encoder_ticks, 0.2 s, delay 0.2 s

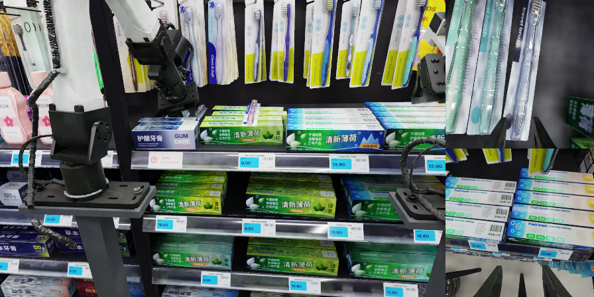R joints 7 8 25 -58 1 1, 158 -283 128, 76 8 -65, 11 -99 -1, 42. L joints -13 97 45 -4 0 -24, 377 214 25, 55 -12 -83, 12 -97 23, 28. Camera -427 1 281, 91 14 -40, 13 -99 -5
2132,2140,2337,1391,2059,2061,42,1899,3151,2562,2002,2043,1774,28

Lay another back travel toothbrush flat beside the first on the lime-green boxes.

2132,2140,2337,1391,2059,2061,42,1890,3148,2553,1979,2042,1774,29
